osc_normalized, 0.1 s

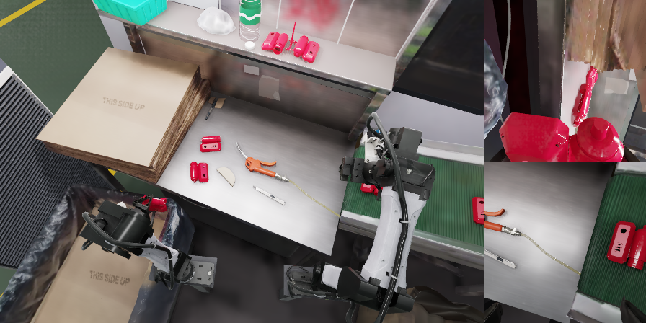R 278 -274 319, 51 1 -86, -1 -100 -2, 91. L 218 400 34, 92 -22 -33, 33 -4 94, 73. Camera -106 35 962, 51 4 -86, 9 -100 2

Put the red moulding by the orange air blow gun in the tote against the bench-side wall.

[0.003, -0.003, -0.003, 0.000, 0.000, 0.000, -1.00, -0.022, 0.105, -0.074, -0.126, 0.105, 0.102, -0.30]
